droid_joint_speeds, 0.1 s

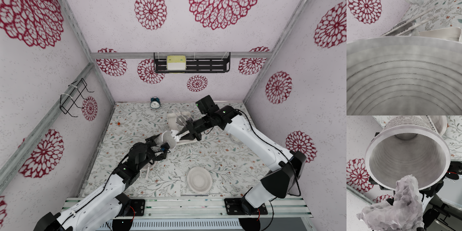R joints 34 98 98 -58 -51 84, 251 29 277, -16 82 -55, -63 -51 -58, 21. L joints -32 54 23 11 5 40, 274 117 174, 75 -56 -34, -64 -50 -59, 84. Camera -54 60 800, 64 -1 -77, -1 -100 0

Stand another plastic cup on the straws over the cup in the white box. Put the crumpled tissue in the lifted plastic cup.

[0.00, 0.00, 0.00, 0.00, -0.02, 0.01, 0.82, -0.02, -0.02, 0.00, 0.00, -0.04, -0.01, 0.12]
